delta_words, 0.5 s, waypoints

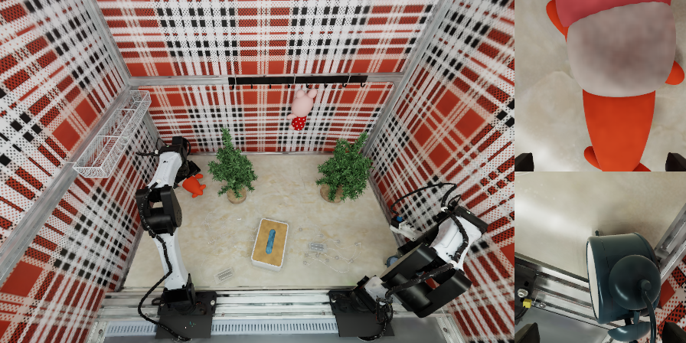R 526 734 238, -1 100 -4, 91 3 42, 80. L -337 754 593, -18 95 25, 71 -5 70, 87. Camera 879, 0 76 65, 100 0 0

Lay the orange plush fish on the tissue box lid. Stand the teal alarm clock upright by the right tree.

R right 16 up 2 away 1 tipright 3 open 1 L right 14 down 10 near 5 tipnear 2 cw 1 tipright 4 open 1
